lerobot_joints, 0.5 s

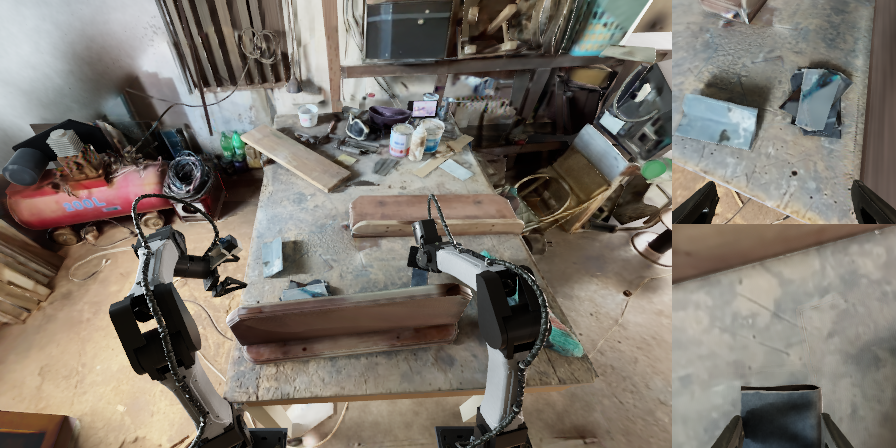R joints 12 117 79 -23 13 23, 487 -221 48, 52 -13 -85, -26 -97 -2, 51. L joints 26 113 94 -74 49 93, 382 322 161, 30 -69 -66, -92 -40 1, 92. Camera -83 42 872, 67 1 -75, 0 -100 -2
{"right_j1.pos": 11.7, "right_j2.pos": 117.1, "right_j3.pos": 79.4, "right_j4.pos": -22.6, "right_j5.pos": 13.0, "right_j6.pos": 23.2, "right_grip.pos": 54, "left_j1.pos": 25.6, "left_j2.pos": 112.6, "left_j3.pos": 93.8, "left_j4.pos": -74.0, "left_j5.pos": 48.8, "left_j6.pos": 93.1, "left_grip.pos": 99}

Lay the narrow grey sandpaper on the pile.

{"right_j1.pos": 26.3, "right_j2.pos": 114.8, "right_j3.pos": 83.2, "right_j4.pos": -25.6, "right_j5.pos": 6.5, "right_j6.pos": 11.8, "right_grip.pos": 36, "left_j1.pos": 25.6, "left_j2.pos": 112.6, "left_j3.pos": 93.8, "left_j4.pos": -74.0, "left_j5.pos": 48.8, "left_j6.pos": 93.1, "left_grip.pos": 100}
